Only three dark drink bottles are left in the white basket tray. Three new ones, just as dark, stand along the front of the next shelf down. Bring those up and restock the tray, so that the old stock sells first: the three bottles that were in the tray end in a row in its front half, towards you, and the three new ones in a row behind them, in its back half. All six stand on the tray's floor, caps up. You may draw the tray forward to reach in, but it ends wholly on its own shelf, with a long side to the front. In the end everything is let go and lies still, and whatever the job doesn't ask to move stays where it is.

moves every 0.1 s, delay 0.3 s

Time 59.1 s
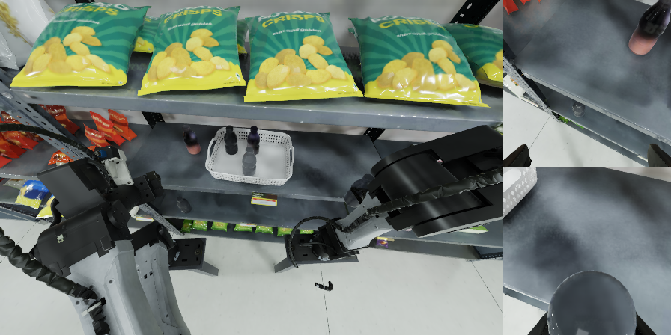C555 R593617315480553583596493528056 L423603307474564572593496537086

R427455538514474524490
R428459530510472522490
R429465524507471519490
R434480520502475512490
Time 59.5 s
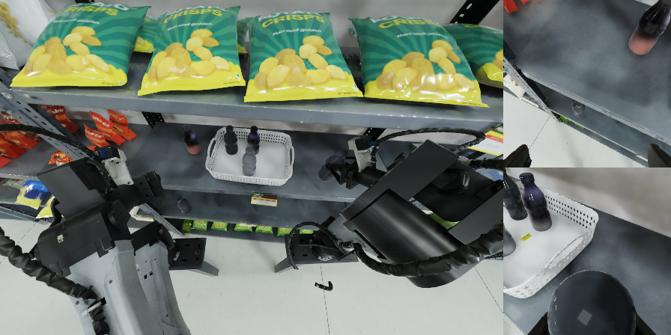C555 R566604333447533578582500557056 L423603307474564572593496537086

R438492520499479504490
R449506525497489496490
R459517532496498489490
R476526540495511484490
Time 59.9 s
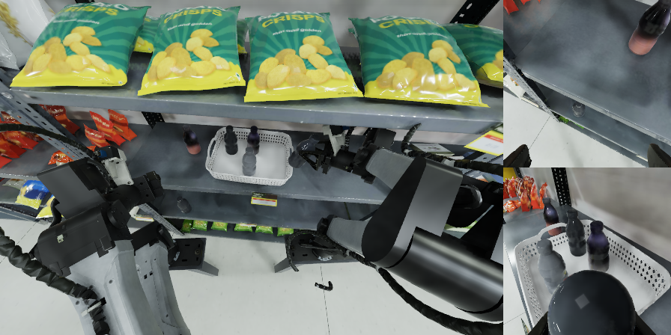C555 R540598339419520556558508581056 L423603307474564572593496537086

R487529546495520481490
R500524551497528481490
R508520553498532482490
R515514553500537485490
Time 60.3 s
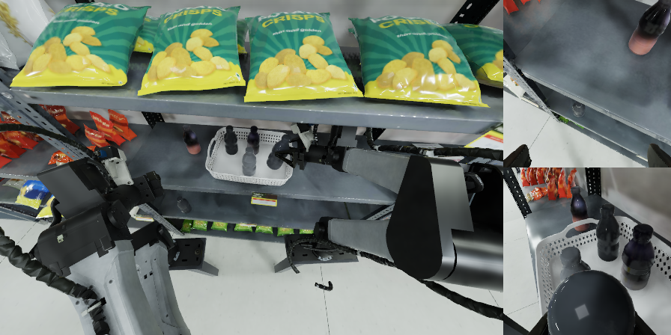C555 R524605343417532546551510585056 L423603307474564572593496537086

R518509553502539487490
R521502551504541489490
R523496551506542492490
R525491549508543494490
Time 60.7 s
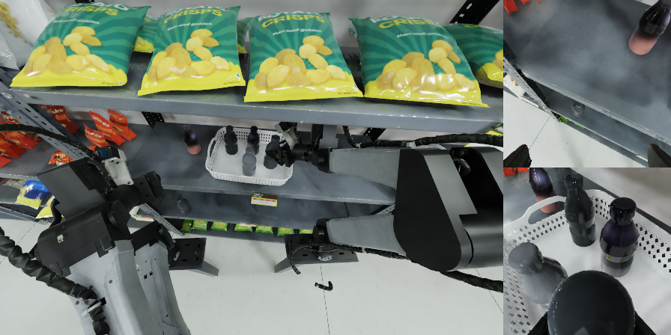C555 R522613351435547559570506571056 L423603307474564572593496537086

R525487547509544496490
R525484544510543498490
R525481543512542499490
R524478544513540500490
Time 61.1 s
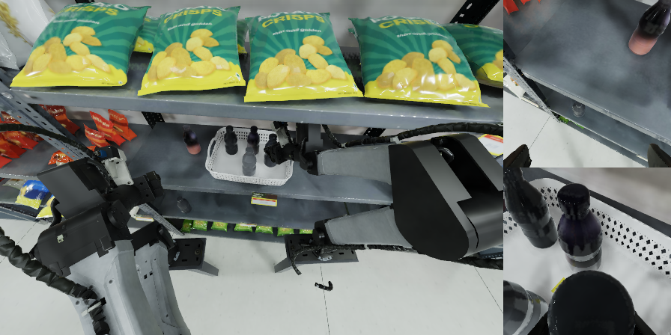C555 R523618357459554573588502548056 L423603307474564572593496537086

R523475544515538500490
R520474543516535500490
R518476541516532500490
R516482536515527500490
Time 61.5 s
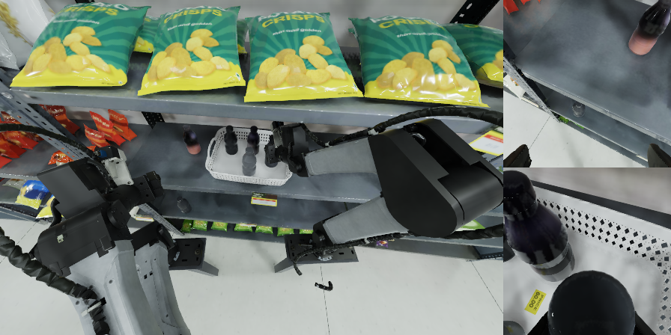C555 R525622360480557579597499525056 L423603307474564572593496537086

R516489531513523499490
R516494524510518498490
R515499518508515497490
R515502513505513496490
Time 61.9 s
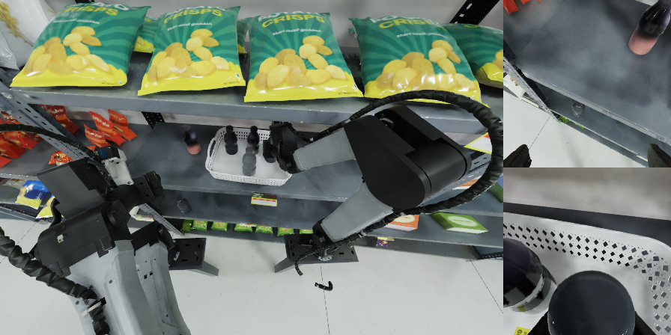C555 R525623367497552585600499505056 L423603307474564572593496537086

R514504510504511496490
R514504508502510496490
R514504507501509495490
R514504506501509495490
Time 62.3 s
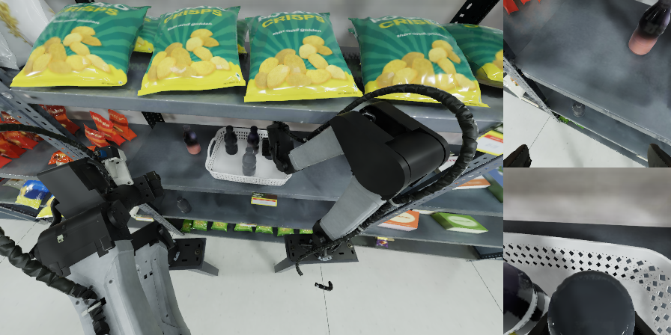C555 R526623370500548588600500499056 L423603307474564572593496537086

R514504505501509495490
R514504505501509495490
R514504505501509495490
R514503504500508495490
R513503503499507495490
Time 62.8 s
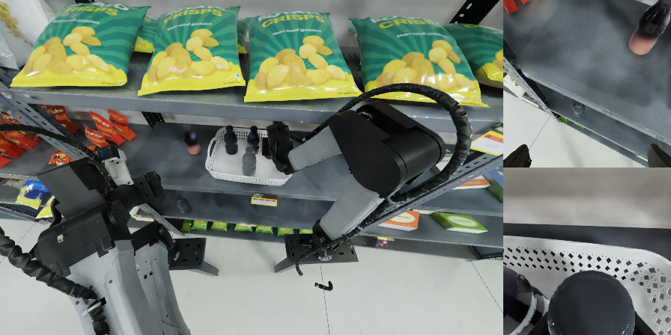C555 R526623370501547588600500499055 L423603307474564572593496537086

R512503501499506495490
R510503500499505496490
R507503498499503497490
R505503498498502498490
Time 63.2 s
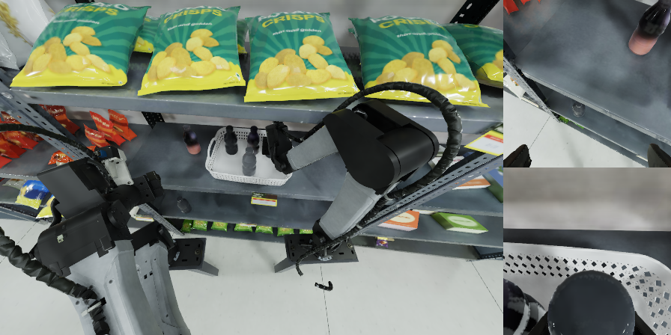C555 R527623372506545589600499494055 L423603307474564572593496537086

R503503498
R501503498
R500503498
R500503498
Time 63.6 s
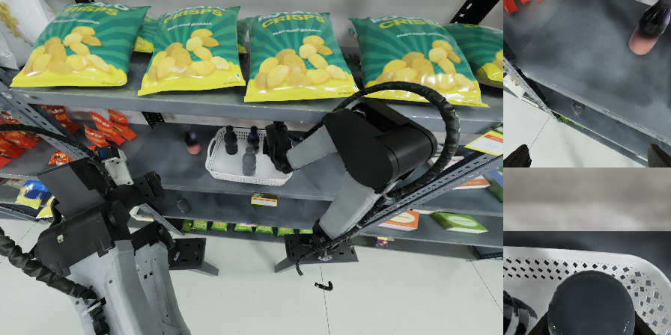C555 R528623372509545589600497491055 L423603307474564572593496537086

R500503498
R500503498
R500503498
R500503498
R500502498
R500503498
R500502498
R500503498
R500502498
R500502499499499499527
R500502499500499499527
R500501499500499500523
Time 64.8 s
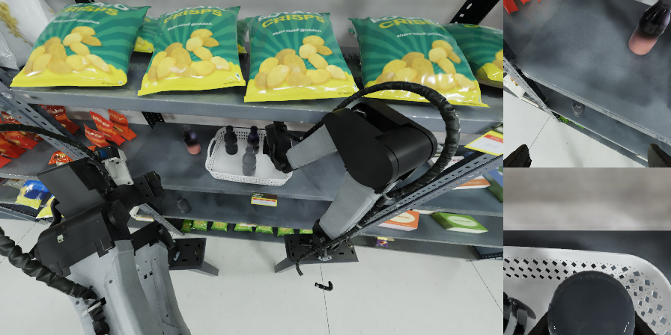C555 R529623372510546589600497491055 L423603307474564572593496537086

R496489506505499503500
R495485510507500504500
R494485509507499504500
R495485505506500503500 L500499504500501500495
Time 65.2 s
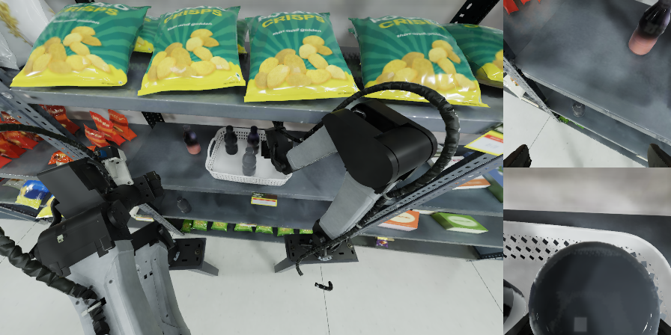C555 R530628369511552585599492492081 L423603307474564572593496537086

R496486501505501503500 L500498507501502501495
R498484489503501501500 L503500516500506501500
R499481478501501501500 L505501523500509501500
R503478464499498500500 L511506534499512501500
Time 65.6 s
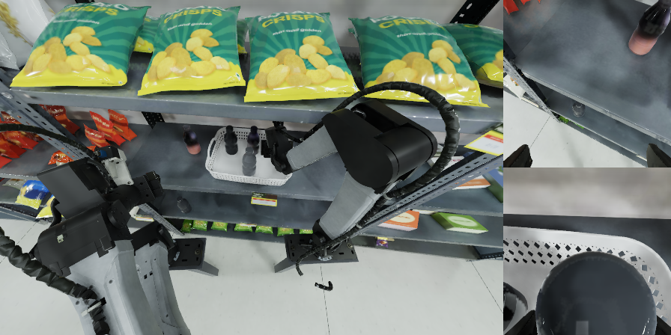C555 R530627369511550586599493491081 L424603307475564572593496536082

R508480456497497499500 L514509541499513502500
R518487449494495498500 L526515549500515502500
R524493445491492498500 L532517554501513502500
R535503444488492499500 L542517556504510502500
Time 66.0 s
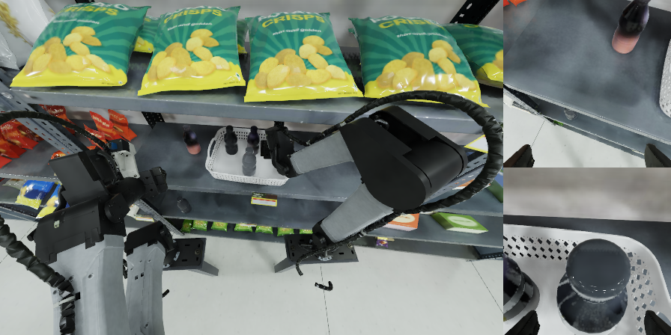C555 R529621363508549587600494494081 L428604313485566574597497523081

R542510445485492499500 L546514555507506502500
R545519447483494500500 L553510551510503502500
R541523447482494501500 L557507548511501502500
R535521448482495502500 L556498546513500501500
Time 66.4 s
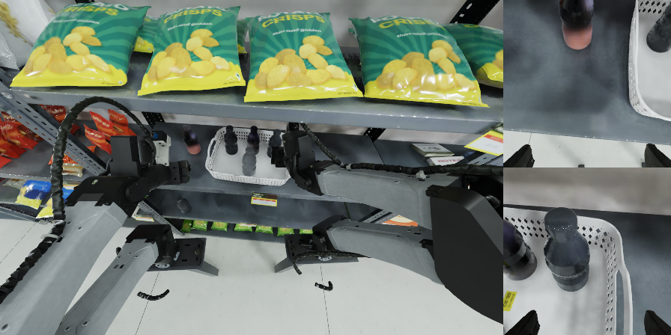C555 R540614346504551586600495498081 L445613329503572570600499497081

R529517449483497503500 L553490547514498500500
R522507453486499505500 L545476549517497498500
R518497456490501506500 L541470550518496496500
R514486461494503506500 L529478542514496497500
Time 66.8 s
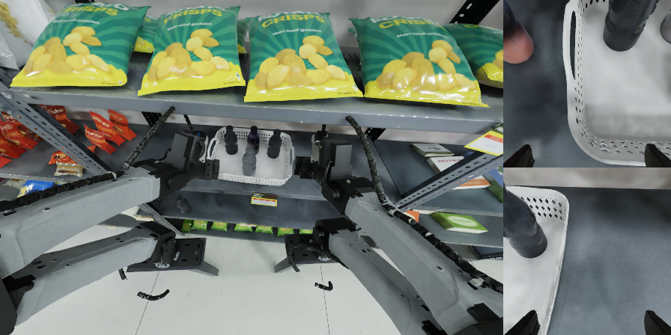C555 R558614333508559580600497493081 L465622339506573568599504487081

R511479464497505505500 L519488535510496498500
R506479468499505505500 L509495525507496499500
R504481470499506504500 L505498518505497500500
R501483475500505504500 L502497512504498500500
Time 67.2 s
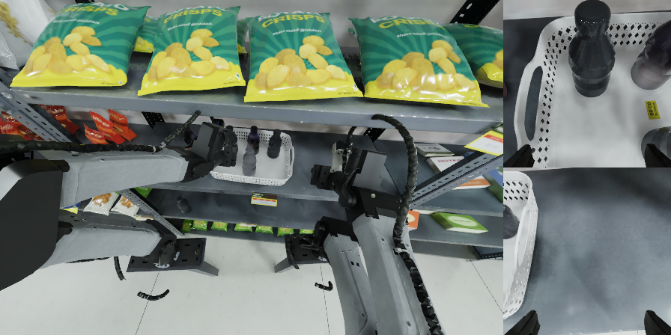C555 R567610321514563576598500482081 L476617352507564577599503488081

R499484479501505503500 L502496509503498500500
R497487486502503502500 L501496506503498500500
R496489490502501501500 L500497505
R495492495 L500498505
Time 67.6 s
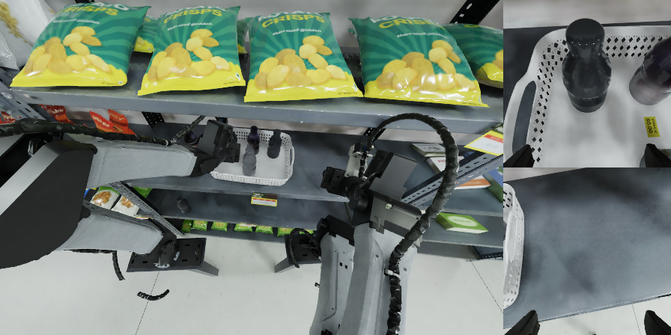C555 R571605313521563574596502471081 L477617355507562578599503489081

R495493497 L500498504
R495493499503498500500 L500498504
R495492500503498500500 L500498503
R496492500503498500500 L500499502
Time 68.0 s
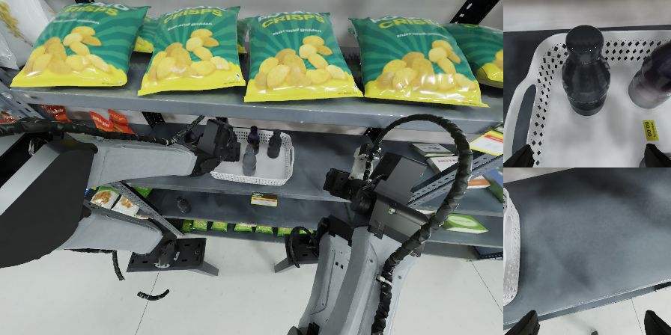C555 R571604310523564573595503468081 L477617356506562579599503489081

R496493500503498500500
R496493500503499500500
R497495501
R499498500
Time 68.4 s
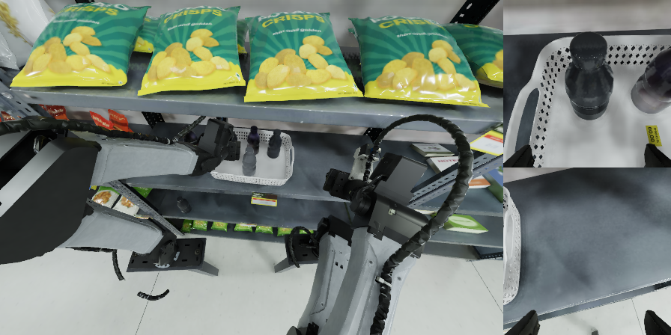C555 R570603310522563574595503469081 L477616357505560580600503491081

hold
hold
hold
L502500506501501500500
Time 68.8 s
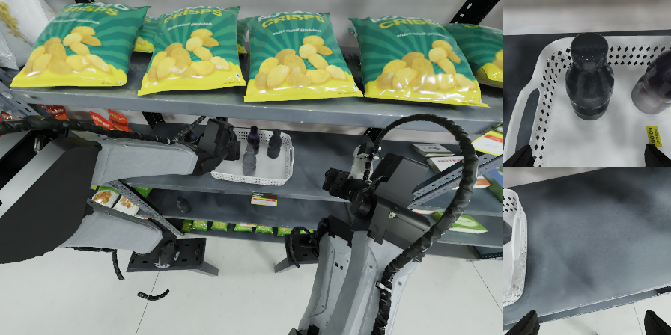C555 R569602310521562576596503471081 L477616357505560580600503491081

L504500513
L505505526
L504510536
L504515540
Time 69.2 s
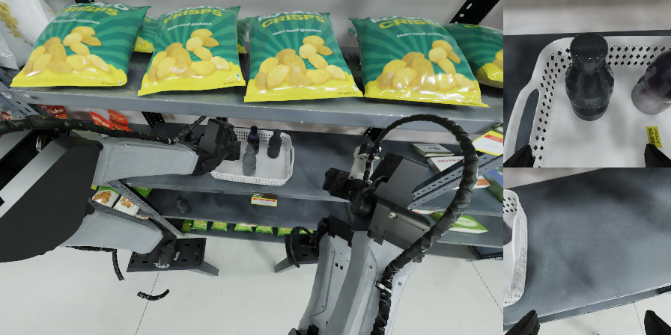C555 R569602310521562576595504470081 L478617358505560580600503491081

L506517538500503500500
L508513532500504499500
L507509527501504499500
L504506519501503499500
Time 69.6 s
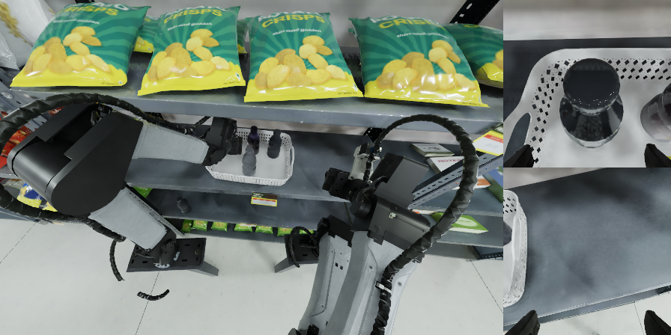C555 R570602310522562576595503470081 L478622369503561579600504493081

L503505512
L502503506
L501501503
L501501502
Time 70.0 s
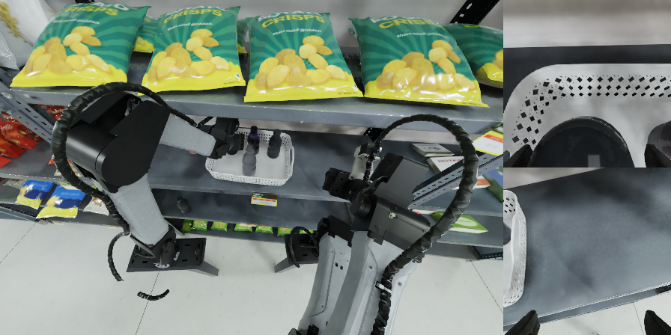C555 R570602310522562576595503470081 L480625376504561579600503493081

hold
hold
L500502501
L500502500499502500460
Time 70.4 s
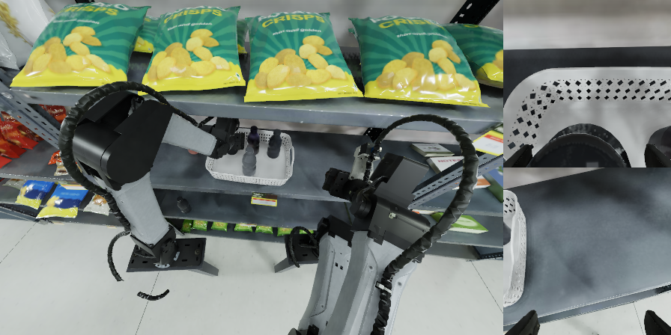C555 R570602310522562576595503470081 L480625377504560580600503492081

L500501500499502500460
L501501500500501500460
L501501500500501500460
L500501499500500500460
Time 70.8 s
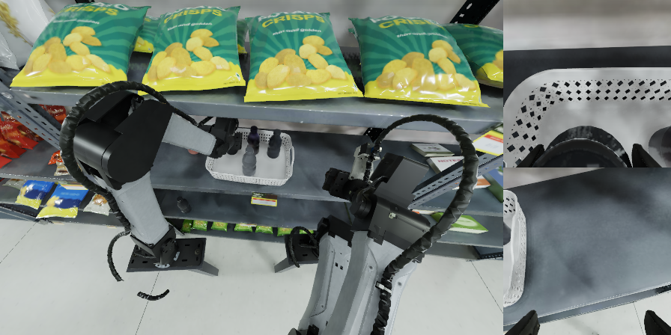C555 R570602310522562576595503470081 L480625377505561579600503491060

L500501499500500500460
L500499499
L499497498499500501490
L500493499
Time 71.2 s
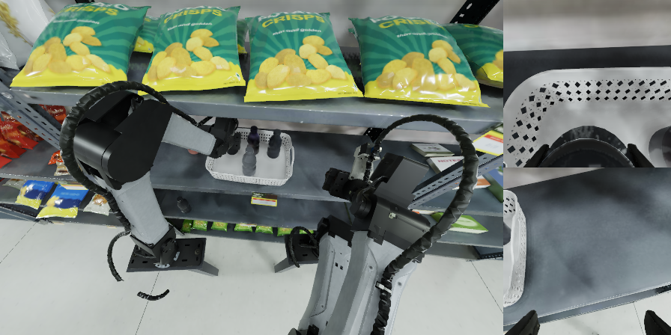C555 R570602310522562576595503470081 L480625378505561579599503491056

L500488500500500500490
L500488499
L500489499
L500489499
L500489499
L500488499
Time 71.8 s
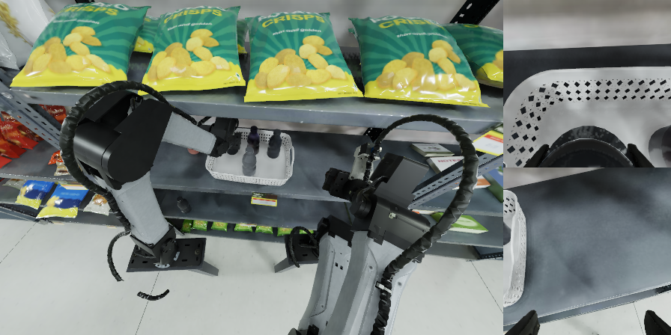C555 R570602310522562576595503470081 L480625378505562579599504490056

L500488499
L500489499
L500489501
L501490503503499499490
L502490504503499498490
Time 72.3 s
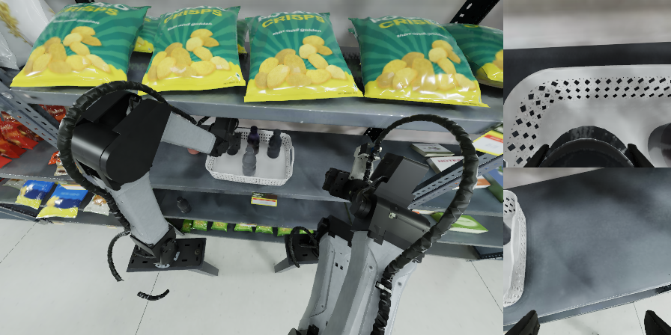C555 R570602310522562576595503470081 L480625377505563577599504490056

L502490505504499498490
L502490505504499499490
L501492504503500499490
L501493504503499499490
